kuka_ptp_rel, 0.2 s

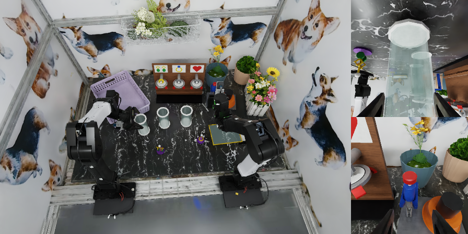R joints 14 89 38 33 19 7, 440 -242 156, 95 -7 -31, -7 -100 1, 50. L joints -2 100 69 -53 43 -98, 317 171 115, 5 -69 -72, 100 6 1, 63. Camera -197 1 977, 52 -1 -85, -6 -100 -2

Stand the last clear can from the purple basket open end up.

R: PTP_REL {A1 -0.66, A2 1.65, A3 1.08, A4 0.77, A5 -1.07, A6 -0.44}
R: GRIP(50.2)
L: PTP_REL {A1 -0.23, A2 0.19, A3 -0.88, A4 1.30, A5 -0.02, A6 -0.30}
L: GRIP(43.8)
